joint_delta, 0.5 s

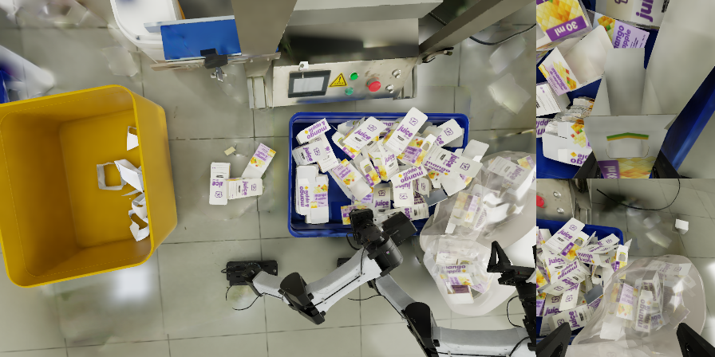R joints -66 89 123 -88 -37 -55, 218 -459 415, 75 -18 -64, -6 -98 20, 95. L joints -55 120 122 -85 -3 21, 249 -123 189, 12 -7 -99, -97 -24 -10, 43. Camera 476 221 1063, -11 -6 -99, 0 -100 6

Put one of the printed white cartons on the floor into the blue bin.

L499534454538504557498
